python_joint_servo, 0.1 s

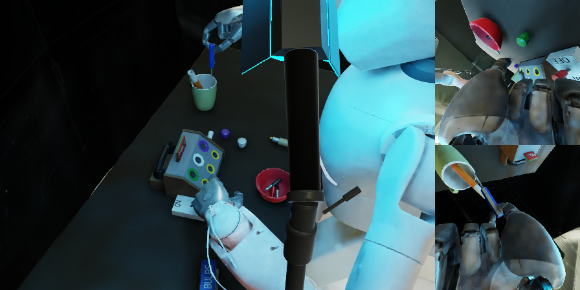R joints 87 -69 -2 96 -58 -3 -21, 555 -260 241, 29 61 -74, -88 47 4, 14, tips -38 -90 194, -35 -109 193, -20 -80 96, 0 -81 91, 19 -87 80. L joints 22 -59 43 106 -103 6 5, 368 102 84, -10 -65 -75, 98 -20 4, 36, tips -44 78 199, -42 123 199, -19 77 100, 2 78 95, 21 84 84. Camera 150 739 984, 25 -63 -73, -93 -36 0
right.servo_j([1.524, -1.211, -0.035, 1.678, -1.016, -0.061, -0.370])
right.gripper.move(0.014)
right.move_thumb(-0.038, -0.090, 0.194)
right.move_index(-0.035, -0.109, 0.193)
right.move_middle(-0.020, -0.080, 0.096)
right.move_ring(0.000, -0.081, 0.091)
right.move_little(0.019, -0.087, 0.080)
left.servo_j([0.385, -1.028, 0.750, 1.856, -1.790, 0.100, 0.079])
left.gripper.move(0.036)
left.move_thumb(-0.044, 0.078, 0.199)
left.move_index(-0.042, 0.123, 0.199)
left.move_middle(-0.019, 0.077, 0.100)
left.move_ring(0.002, 0.078, 0.095)
left.move_little(0.021, 0.084, 0.084)

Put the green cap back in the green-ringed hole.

right.servo_j([1.573, -1.097, -0.022, 1.508, -0.997, 0.011, -0.480])
right.gripper.move(0.000)
right.move_thumb(-0.038, -0.089, 0.194)
left.servo_j([0.410, -1.001, 0.709, 1.833, -1.838, 0.152, 0.128])
left.gripper.move(0.043)
left.move_thumb(-0.044, 0.077, 0.199)
left.move_index(-0.042, 0.125, 0.199)
